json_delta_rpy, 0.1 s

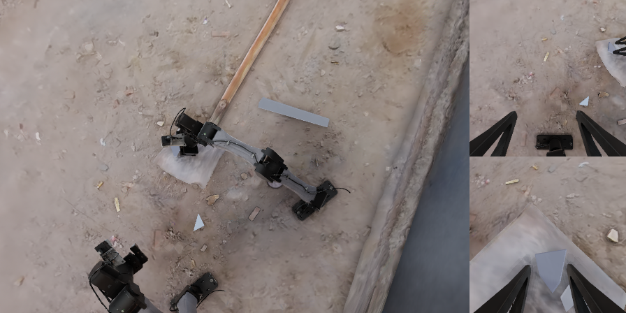R 507 14 87, 17 64 -75, 89 -42 -16, 57. L 279 358 308, 48 -1 -87, 1 -100 1, 92. Camera 202 -43 1484, 10 -8 -99, -60 -80 0

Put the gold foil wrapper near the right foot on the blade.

{"right": {"position": {"x": -2.0, "y": -2.0, "z": 4.1}, "rotation": {"roll": -0.1, "pitch": -0.1, "yaw": 0.0}, "grip": 0.63}}
